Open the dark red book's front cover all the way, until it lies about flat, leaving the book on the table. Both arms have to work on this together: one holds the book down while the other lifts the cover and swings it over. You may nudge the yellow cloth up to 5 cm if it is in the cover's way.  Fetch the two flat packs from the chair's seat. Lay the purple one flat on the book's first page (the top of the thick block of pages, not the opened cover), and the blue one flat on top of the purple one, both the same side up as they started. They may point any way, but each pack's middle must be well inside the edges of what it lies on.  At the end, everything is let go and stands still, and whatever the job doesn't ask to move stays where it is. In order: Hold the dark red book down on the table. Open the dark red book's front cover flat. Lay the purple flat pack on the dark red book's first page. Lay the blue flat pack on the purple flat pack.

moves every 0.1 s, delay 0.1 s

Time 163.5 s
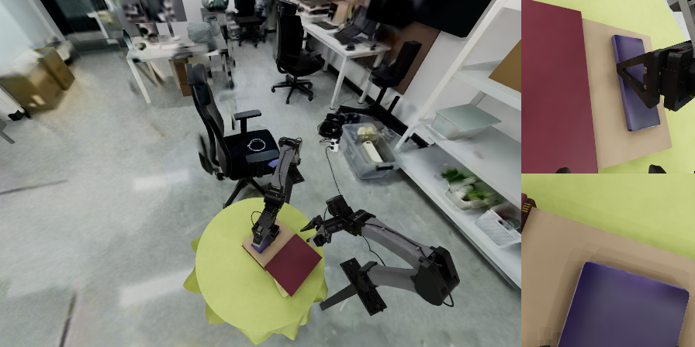C550 R500734338478586454411501545068 L544710336421561494452445568047

R504501498
R502501500
hold
R501501502
R501501502
R501500501
R501501502
R501500502
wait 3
R501500501501500500526
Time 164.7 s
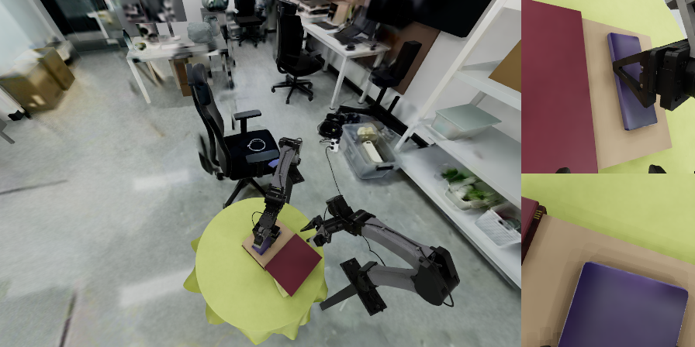C550 R501734336478585453410502544067 L544710336421561494452445568047

R501500501501500500526
R501500502501500500520
R497498502
R494496502
R494496502
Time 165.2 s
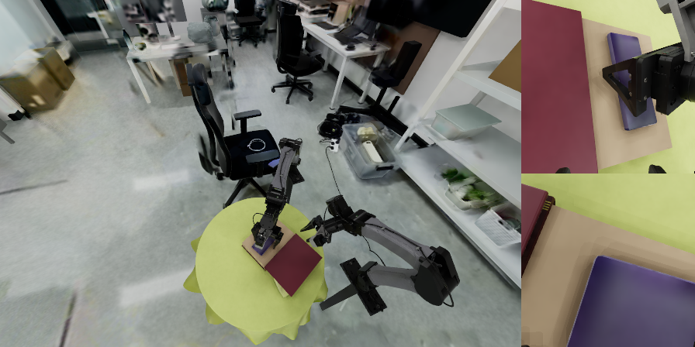C550 R503735336480586453410503543091 L544710336421561494452445568047

R497487507
R499477511
R504462519
R507447526
R506436532497503502500
